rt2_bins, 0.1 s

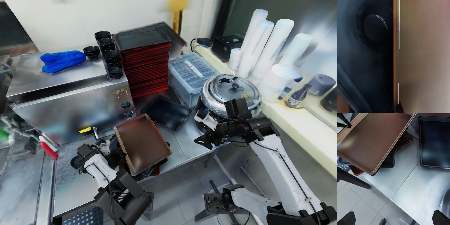R 219 -80 293, 32 62 -72, 89 -46 -1, 86. L 197 288 104, 59 -36 -72, 40 -65 65, 2. Camera -122 64 829, 65 -1 -76, 1 -100 2

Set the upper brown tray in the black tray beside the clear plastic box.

0 128 128 128 128 128 128 20 134 118 133 130 126 129 255
